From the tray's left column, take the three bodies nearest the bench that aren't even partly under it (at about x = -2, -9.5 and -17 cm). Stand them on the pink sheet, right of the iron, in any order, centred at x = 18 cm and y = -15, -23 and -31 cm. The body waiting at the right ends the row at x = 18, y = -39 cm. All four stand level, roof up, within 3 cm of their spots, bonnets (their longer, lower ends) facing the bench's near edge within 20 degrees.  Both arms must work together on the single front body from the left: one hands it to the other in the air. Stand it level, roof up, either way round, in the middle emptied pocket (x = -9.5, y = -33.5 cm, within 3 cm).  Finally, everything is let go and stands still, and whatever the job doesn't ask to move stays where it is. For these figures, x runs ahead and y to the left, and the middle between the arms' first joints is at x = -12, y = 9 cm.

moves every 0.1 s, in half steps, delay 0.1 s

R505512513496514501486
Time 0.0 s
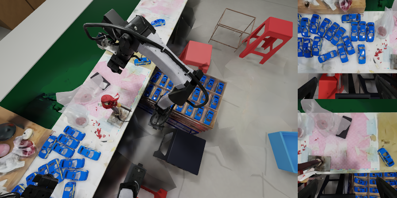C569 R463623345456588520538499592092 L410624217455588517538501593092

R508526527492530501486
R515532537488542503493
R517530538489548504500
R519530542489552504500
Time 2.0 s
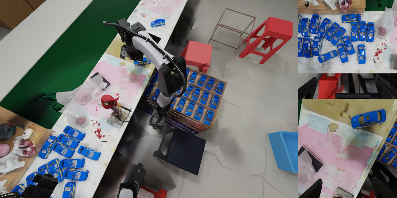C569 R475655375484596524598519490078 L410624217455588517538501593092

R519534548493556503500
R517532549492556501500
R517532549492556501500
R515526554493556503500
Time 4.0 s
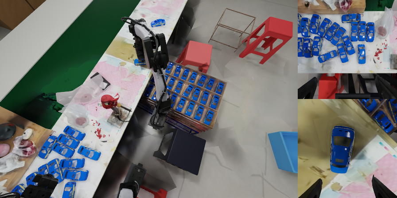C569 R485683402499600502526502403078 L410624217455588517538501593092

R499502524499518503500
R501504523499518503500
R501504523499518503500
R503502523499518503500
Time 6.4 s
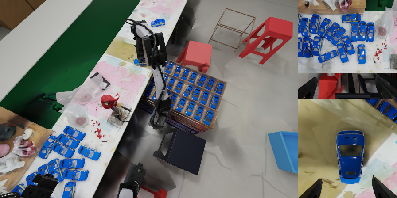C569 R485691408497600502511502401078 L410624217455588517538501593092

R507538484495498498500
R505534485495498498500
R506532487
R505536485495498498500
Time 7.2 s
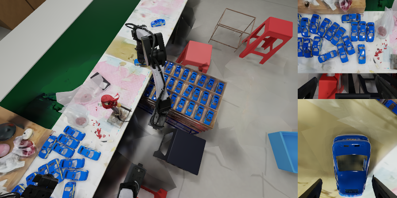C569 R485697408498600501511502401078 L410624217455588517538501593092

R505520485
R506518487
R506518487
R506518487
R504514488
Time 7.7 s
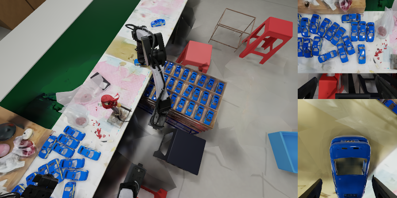C569 R486699407498600500511500401078 L410624217455588517538501593092

R502508493
R501504497
hold
hold
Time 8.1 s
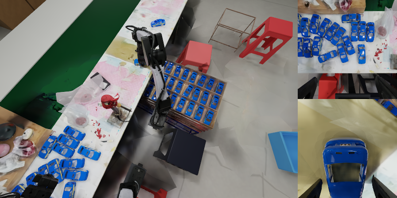C569 R486700406498600499512500401078 L410624217455588517538501593092

hold
R500500500500502500466
R500500500500502500466
R500500500500502500485
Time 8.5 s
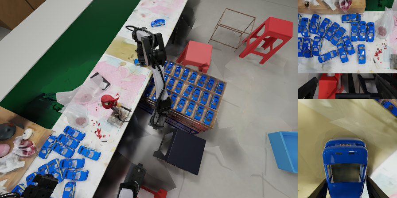C569 R486700406498600500512500401052 L410624217455588517538501593092

R500500500500502500492
R500500500500502500492
R500500500500502500492
R500474500500498500490
R499450498
R496442501503482501490
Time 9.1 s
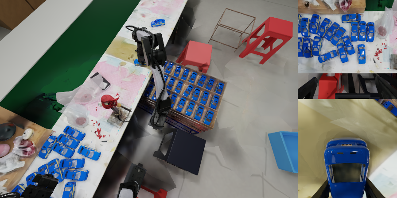C569 R487700404499600496512496401052 L410624217455588517538501593092

R490434513510466503490
R485436517513452506490
R484436515513446506490
R482434516514442507490
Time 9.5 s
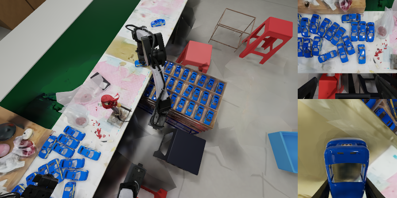C569 R487698403500600493528493404052 L410624217455588517538501593092

R481432516516440507490
R478428515516438509490
R475426514516438509490
R477426511516438507490
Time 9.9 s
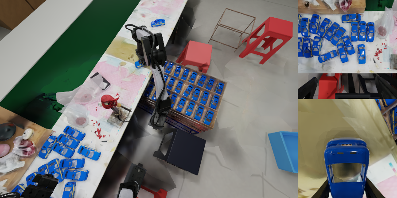C569 R487697402500600492553493415052 L410624217455588517538501593092

R477428511516438507490
R475430512516436509490
R477430513516436509490
R477430511516436509490
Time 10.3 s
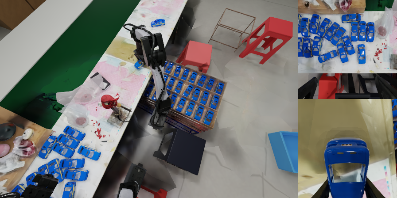C569 R486695401500600492574494433052 L410624217455588517538501593092

R478432509516438507490
R478434509516438507490
R479436506514438507490
R480440508514438507490
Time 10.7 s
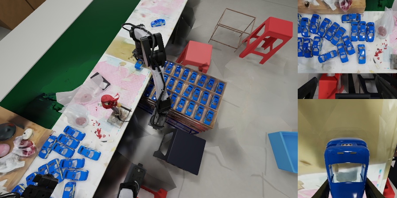C569 R485693400500600492590496456052 L410624217455588517538501593092

R481442505514436507490
R478444504514436507490
R479446502514436507490
R481450501513438506490
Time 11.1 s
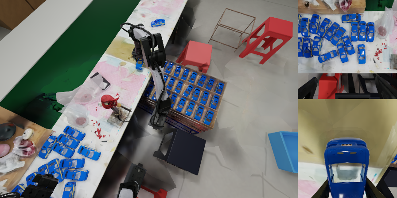C569 R484692400500600493598499483052 L410624217455588517538501593092

R482454498511438506490
R483460496510438504490
R484464493510436504490
R484466491510436504490
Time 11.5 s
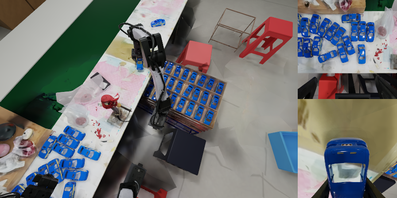C569 R483692398501600492599500510052 L410624217455588517538501593092

R483464496511436506490
R482466498511438506490
R482466498511438506490
R482470498511438506490
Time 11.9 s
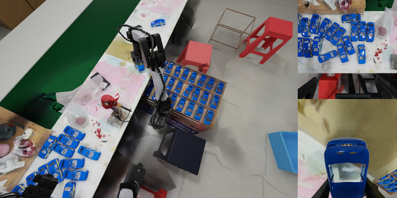C569 R482693397501600491593502537052 L410624217455588517538501593092

R481470497511436506490
R482470498511436506490
R481470497511436506490
R482470498511438506490
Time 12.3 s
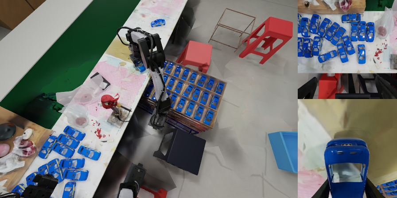C569 R481695396502600491579504562052 L410624217455588517538501593092

R482470498511438506490
R482470498511438506490
R482472498511438506490
R482478498511444506490
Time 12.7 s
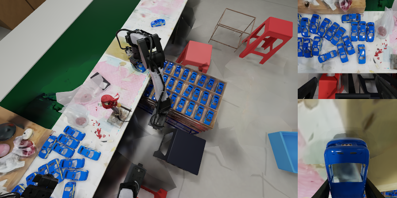C569 R480697395502600492559505581052 L410624217455588517538501593092

R483482500511452506490
R486482501510462504490
R486480503510474504490
R486482503510482503490
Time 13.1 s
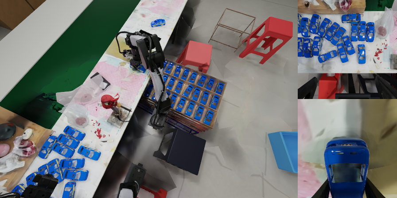C569 R479699395502600493544505590052 L410624217455588517538501593092

R488488503508486503490
R489492500505490502490
R492496497505492502490
R492496497504492500490
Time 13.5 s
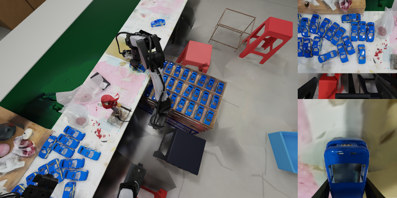C569 R479700395501600496541503591052 L410624217455588517538501593092

R493494494503494501490
R494494496503494501490
R493494494503494501490
R493494494502494499490
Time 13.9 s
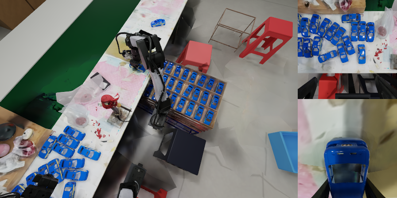C569 R479700395502600497541503591052 L410624217455588517538501593092

R493494494500494500490
R494494496501494502490
R494494496501494502490
R494494496
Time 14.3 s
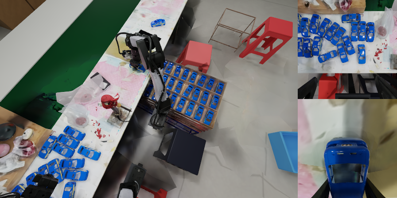C569 R479700395502600497540502592052 L410624217455588517538501593092

R494494496
R497494497
R497494499
R498494501
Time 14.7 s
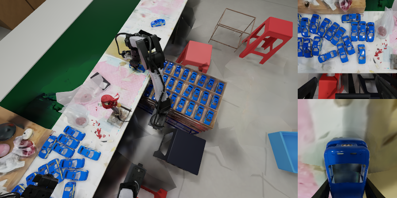C569 R478700395502600497538502592052 L410624217455588517538501593092

R498494501
R498494501501500502527
R498494501501500502527
R497494503501502502516
